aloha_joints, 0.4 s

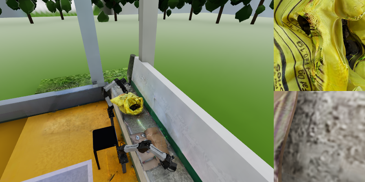R joints -41 144 116 -70 -29 -51, 393 -595 8, 23 43 -87, 18 -90 -40, 0. L joints 12 76 98 -83 7 12, 280 398 325, 49 -1 -87, -3 -100 -1, 95. Camera -127 -1185 1433, 28 78 -56, 94 -34 0
[0.211, 1.335, 1.707, -1.440, 0.114, 0.204, 1.00, -0.719, 2.513, 2.028, -1.214, -0.502, -0.889, 0.00]

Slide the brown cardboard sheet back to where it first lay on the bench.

[0.211, 1.335, 1.707, -1.440, 0.114, 0.204, 1.00, -0.705, 2.474, 1.989, -1.265, -0.470, -0.896, 0.00]
